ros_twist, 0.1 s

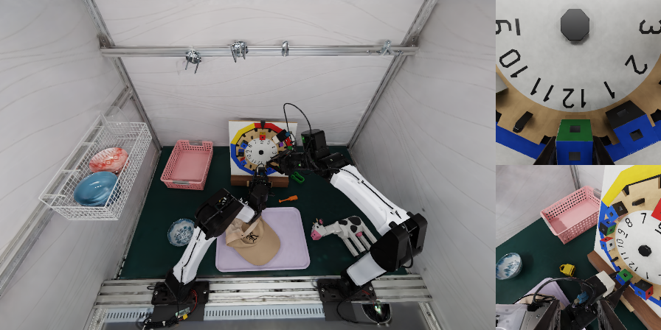R 377 -36 305, 43 75 -50, 78 -59 -22, 35. L 478 -6 111, 100 -6 -2, -6 -100 -2, 25. Camera -121 64 881, 64 -1 -77, -2 -100 0

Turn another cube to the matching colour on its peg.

right_twist: {linear: {x: 0.000, y: 0.000, z: 0.000}, angular: {x: 0.00, y: 0.00, z: 0.00}}
right_gripper: {position: 0.035}
left_twist: {linear: {x: 0.028, y: 0.001, z: -0.006}, angular: {x: 0.00, y: 0.00, z: 0.00}}
left_gripper: {position: 0.015}
